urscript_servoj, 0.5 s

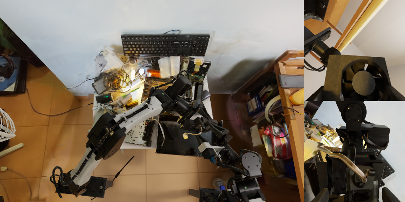R joints 14 33 13 16 -29 -49, 242 -166 230, 73 68 -6, 50 -47 73, 66. L joints -44 133 109 -23 73 -87, 272 -175 190, -52 -83 -21, 49 -49 72, 74. Camera 44 21 926, 39 2 -92, 10 -100 2
servoj([0.2484, 0.5813, 0.2323, 0.2801, -0.5062, -0.8544]) # right
rq_move(75) # right
servoj([-0.7612, 2.3132, 1.9082, -0.4020, 1.2782, -1.5210]) # left
rq_move(53) # left

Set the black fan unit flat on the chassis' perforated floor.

servoj([0.2966, 0.6918, 0.2520, 0.4177, -0.4405, -0.8479]) # right
rq_move(76) # right
servoj([-0.7612, 2.3132, 1.9082, -0.4093, 1.2740, -1.5210]) # left
rq_move(165) # left
